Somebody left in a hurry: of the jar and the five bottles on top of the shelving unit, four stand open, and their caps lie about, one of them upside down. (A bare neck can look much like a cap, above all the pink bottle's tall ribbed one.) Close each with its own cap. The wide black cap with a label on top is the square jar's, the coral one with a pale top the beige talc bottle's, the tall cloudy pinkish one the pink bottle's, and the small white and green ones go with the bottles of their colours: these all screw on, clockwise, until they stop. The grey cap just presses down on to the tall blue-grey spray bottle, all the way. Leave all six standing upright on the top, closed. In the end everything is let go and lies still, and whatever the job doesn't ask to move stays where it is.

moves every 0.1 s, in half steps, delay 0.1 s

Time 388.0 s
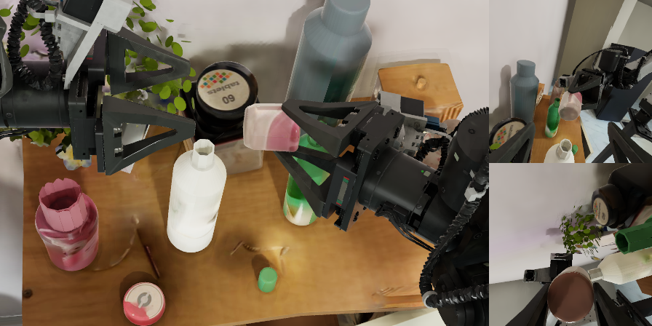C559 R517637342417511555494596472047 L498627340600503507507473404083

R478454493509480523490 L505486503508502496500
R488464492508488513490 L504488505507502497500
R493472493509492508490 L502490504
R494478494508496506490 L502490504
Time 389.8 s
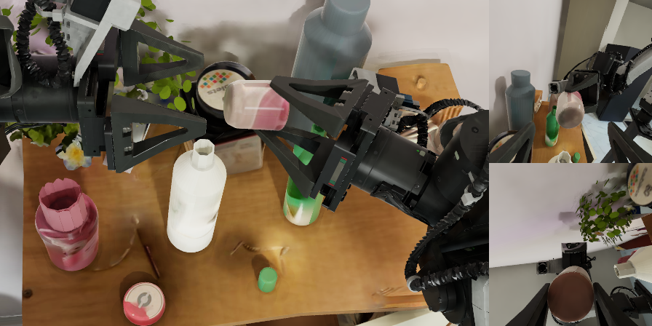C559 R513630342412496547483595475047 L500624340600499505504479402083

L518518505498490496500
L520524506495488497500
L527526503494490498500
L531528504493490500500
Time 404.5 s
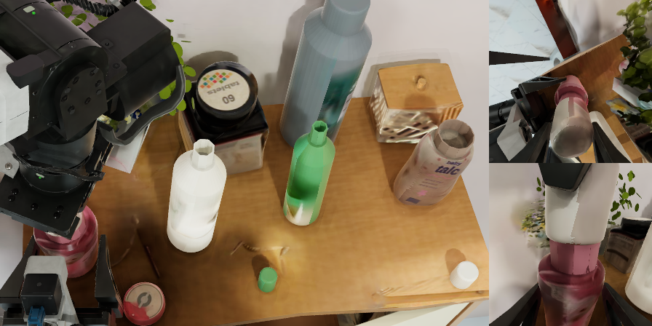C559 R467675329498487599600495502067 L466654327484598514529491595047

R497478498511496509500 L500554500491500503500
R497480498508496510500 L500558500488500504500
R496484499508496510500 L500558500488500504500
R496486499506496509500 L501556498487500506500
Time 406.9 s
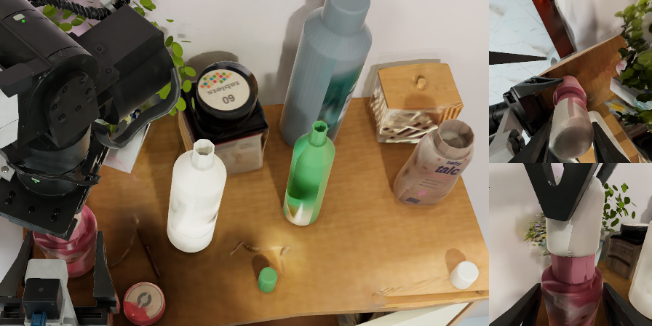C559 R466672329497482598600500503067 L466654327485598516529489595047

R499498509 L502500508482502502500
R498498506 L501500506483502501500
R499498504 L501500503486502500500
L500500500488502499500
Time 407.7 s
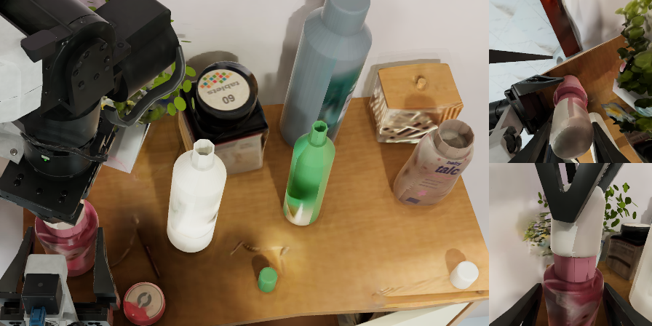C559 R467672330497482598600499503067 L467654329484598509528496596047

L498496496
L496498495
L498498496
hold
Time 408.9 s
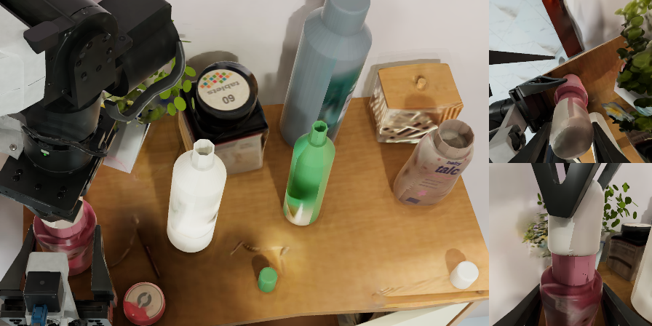C559 R466672330497481598600501503061 L466654329484598507529498596047

L505508511499544497500
L506512509499560497500
L506514509501566498500
L507518507502568497500
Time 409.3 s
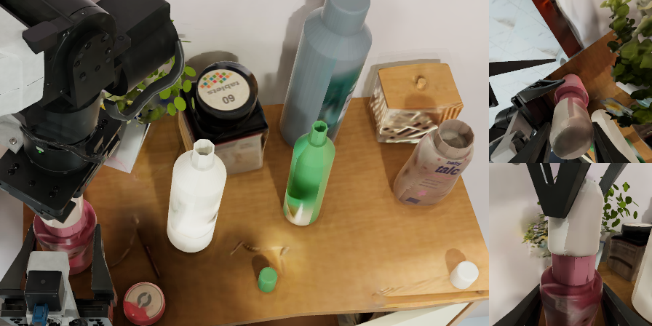C559 R466672330497481598600501503061 L466654330485599508545500589047

L507520507502568497500
L504524505501564498500
L503526502500560500500
L500526500500546500500
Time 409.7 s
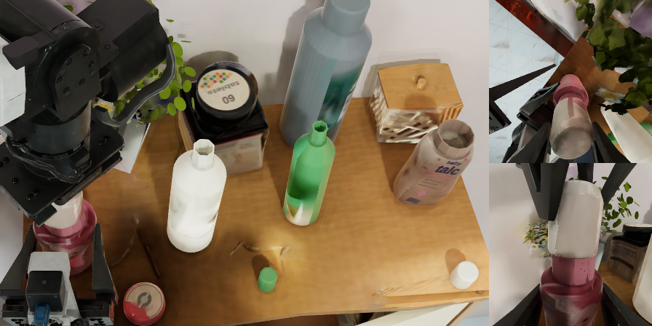C559 R466672330496481598600501505061 L466655330488599512570500571047

L498514499501534498500
L497506498501520498500
R502502501498504496490 L497500498504512498500
R502502501498504496490 L496500499504506498500
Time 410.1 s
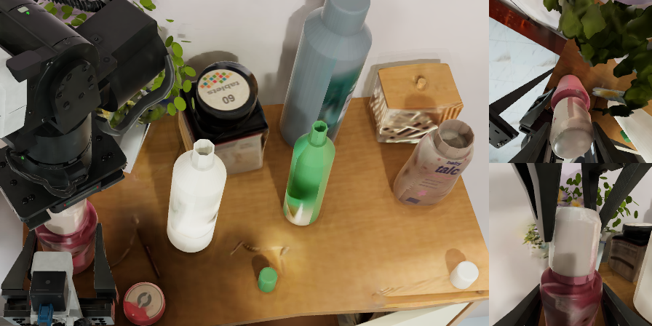C559 R467672331496480598600502505061 L467658330490599512580501560047

R502502501498504496490 L496500499
R502502501498504496490 L496500499
hold
hold
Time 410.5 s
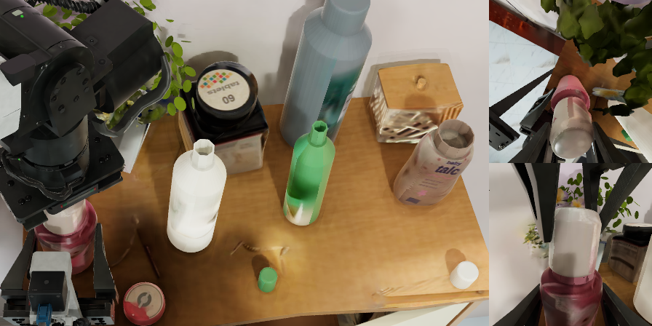C559 R466672331495480598600501505061 L467658330491599513582500558047

hold
hold
hold
L501512498494528501500
L503524495491558503500
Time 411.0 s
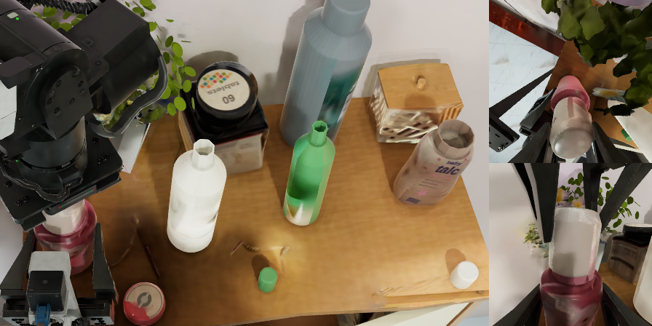C559 R466672331495481598600501505061 L466658330492599514582499557047

L500526493488582504500
L498528489487594506500
L498528489487602506500
L496528488486604507500
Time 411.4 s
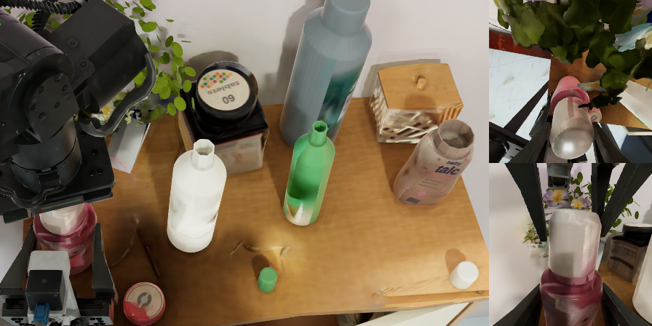C559 R466672331496481598600501504061 L466658330497599515597499526047

L497528486487606508500
L496526485487608508500
L493526486487608508500
L493526486486608510500
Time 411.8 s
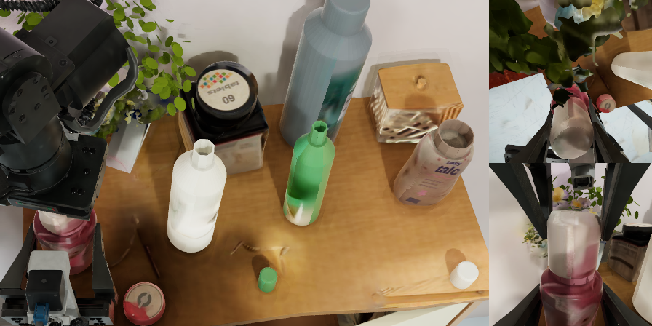C559 R466672331496481598600501504061 L467658329504599514598499479047

L491526484487608508500
L491526484487608508500
L490524486487608508500
L488520485489606509500
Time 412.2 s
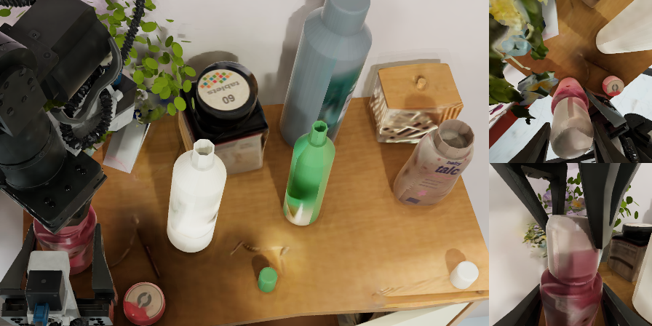C559 R466672331496481598600501504061 L466659329510599510575499434047

L488516485489606509500
L487514487489604509500
L488514489489594509500
L488512492489584509500
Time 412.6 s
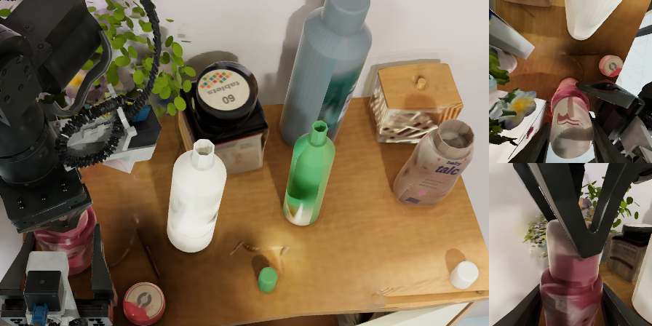C559 R466672330496481598600500504061 L466660329513599504536499407047

L489512495489562509500
L491512496490544508500
L489512498492526509500
L489512498493514507500
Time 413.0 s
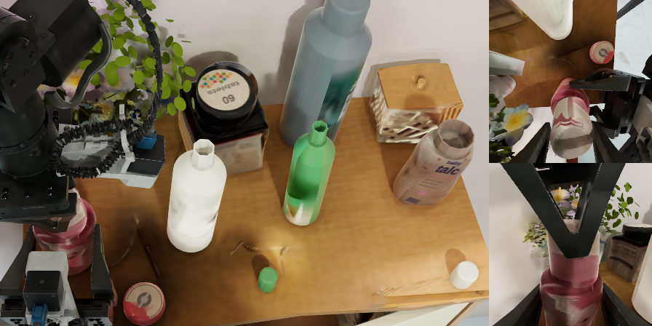C559 R466672330496481598600500504061 L466660329512599500507499400047

L489512498493506507500
L489512498493502507500
L491512496492502509500
L491512496493500507500
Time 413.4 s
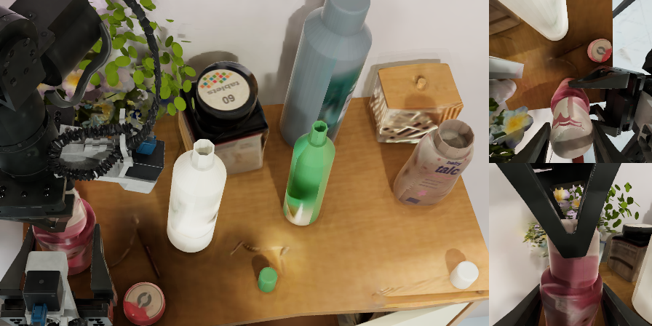C559 R466672330496481598600500504061 L466660329512599499502499400047

L491512496493500507500
L491512496496498507500
L491512496496498507500
L491512496497498505500
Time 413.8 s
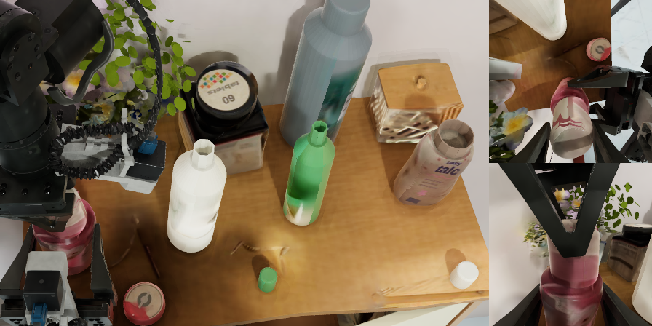C559 R466672330496481598600500504061 L466660329511599497501497400047

L491512496497498505500
L491512496497498505500
L491512496497496505500
L491512496497526505500
L490510493496556502500
L490510493496584502500
L490510493495600504500
L489510495495608504500
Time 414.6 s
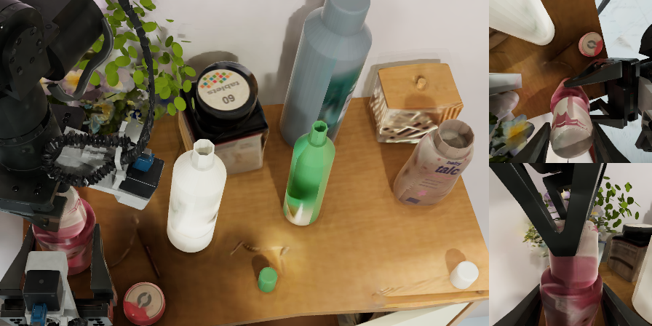C559 R466672330496481598600500504061 L466660329511599495476497403047

L489510498495610504500
L491510499495598504500
L493510500496586502500
L494510501498564503500
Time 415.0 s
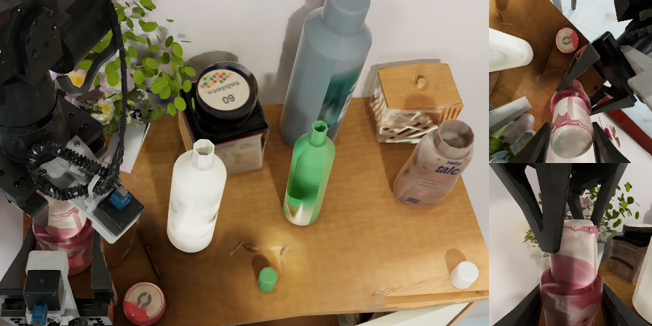C559 R466672331496481598600500504061 L466660329508599489435497424047

L494510501499546504500
L494510501499534504500
L494510501499526504500
L494508501501520506500
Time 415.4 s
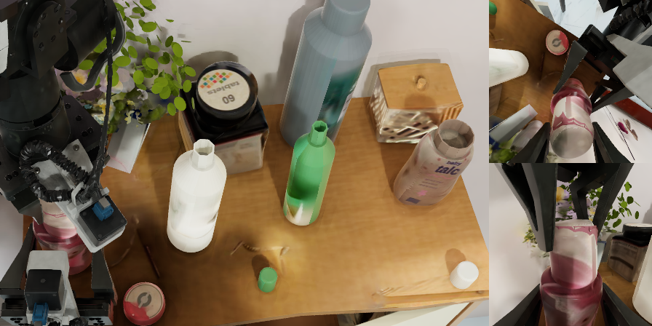C559 R466672331496481598600500504061 L466660329506599487423496436047

L494508501501516506500
L496508499501514506500
L494508501501512506500
L494508501499510504500
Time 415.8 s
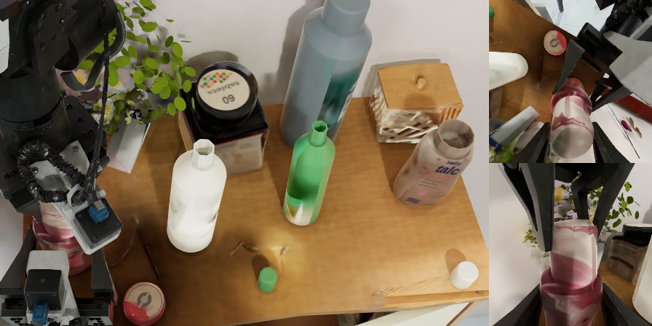C559 R466672331496481598600500504061 L465660330506599487421497439046

L494508501499506504500
L496508499499506504500
L496508499499504504500
L496508499499504504500
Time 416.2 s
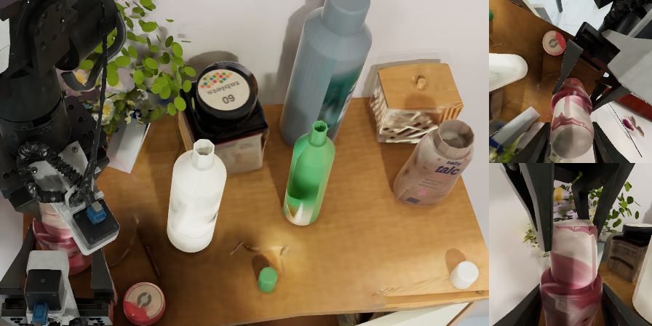C559 R466672331496481598600500504061 L465660330506599487420497441046

L496508499499504504500
L496508499501504506500
L496508499499504504516
L496508499499504504516
L497504501502470508511
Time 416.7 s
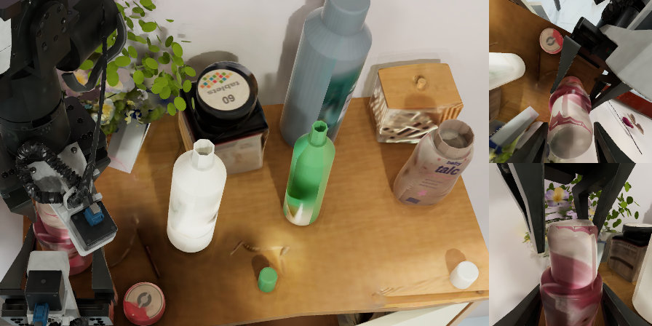C559 R466672330496481598600501504061 L464661330502599487419494442056

L508492503506438506500
L509488504509400508500
L512486503512378511500
L515484503516364508500
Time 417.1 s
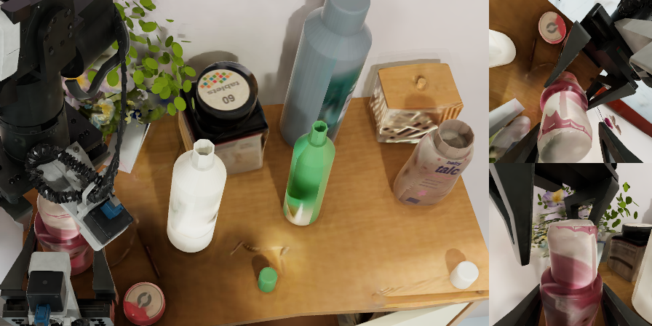C559 R467672330496481598600501504061 L462663330497599487437488423062

L517480504520356506500
L518476505522360503500
L519474508526366501500
L520474506524390497500
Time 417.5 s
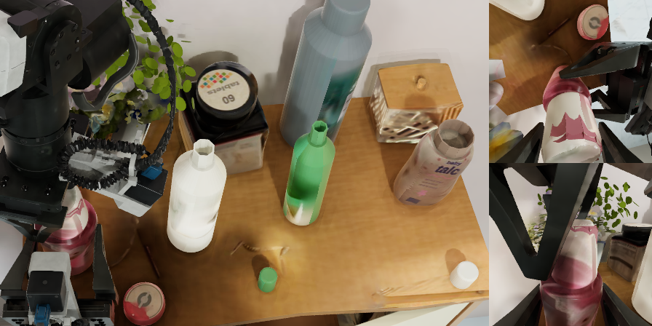C559 R467672330496481598600501504061 L462663329493599490494490401062

L518476505522410493500
L518476505518434491500
L520478506517452489500
L522478507515468488500
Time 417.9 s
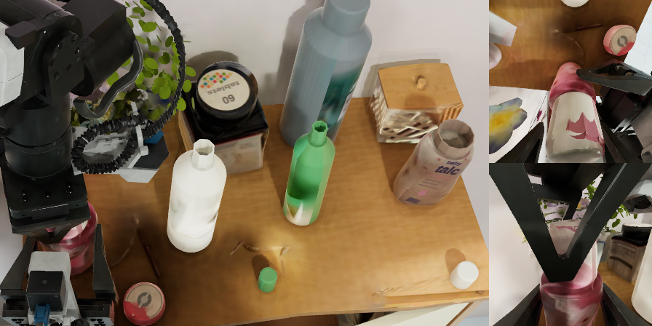C559 R467672330496481598600501504061 L462663329492599494533497406062

L521478509513480487500
L519478508512486486500
L519478508512490486500
L519478508512492486500
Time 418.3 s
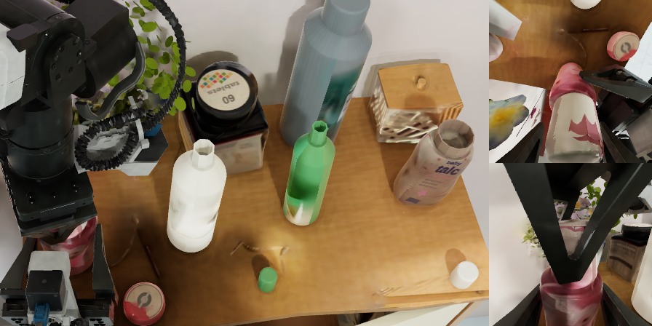C559 R467672330497481598600501504061 L463663328492600495540498409062

L517480507509494489500
L514488504506496492500
L511496502
L508498503
